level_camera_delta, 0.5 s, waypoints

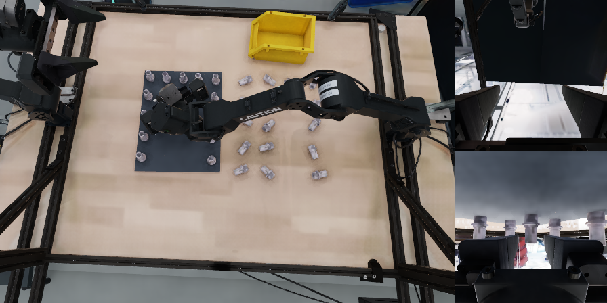R -165 732 372, -54 45 72, -80 1 -60, 32. L -212 406 305, 100 4 -4, 4 -1 100, 80. Camera 768, 1 96 28, 100 -1 0

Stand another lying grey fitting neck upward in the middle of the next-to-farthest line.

R548305496547459477503 L500500500
